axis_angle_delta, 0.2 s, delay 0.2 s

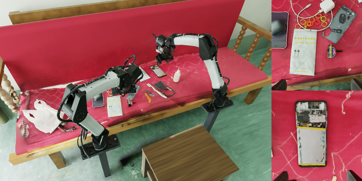R 447 -215 100, 28 1 -96, 7 -100 1, 77. L 184 195 193, 57 -9 -81, -17 -98 -1, 84. Camera -549 413 925, 67 -27 -69, -38 -93 0

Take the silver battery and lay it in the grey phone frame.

right position: 0.7 0.4 1.9; rotation: 0.08 -0.99 -0.10 5.2; gripper: 7.7
left position: 0.0 0.0 0.0; gripper: 8.4
